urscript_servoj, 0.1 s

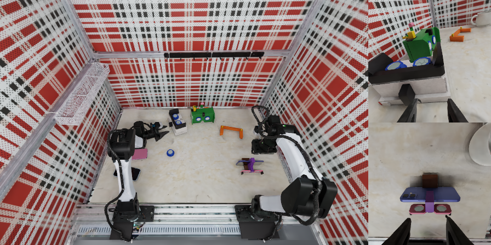R joints -8 78 71 -72 -1 -8, 260 -335 169, 17 -1 -99, 0 -100 1, 42. L joints 3 129 61 49 65 30, 479 173 77, 44 -89 -13, -89 -40 -21, 40. Camera -122 51 885, 63 0 -77, 0 -100 0
servoj([-0.1380, 1.3663, 1.2329, -1.2563, -0.0213, -0.1407]) # right
rq_move(144) # right
servoj([0.0443, 2.2561, 1.0723, 0.8568, 1.1374, 0.5257]) # left
rq_move(149) # left

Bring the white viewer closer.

servoj([-0.1442, 1.3669, 1.2330, -1.2532, -0.0271, -0.1475]) # right
rq_move(145) # right
servoj([0.0996, 2.4777, 1.4148, 0.5783, 1.2719, 0.4172]) # left
rq_move(150) # left
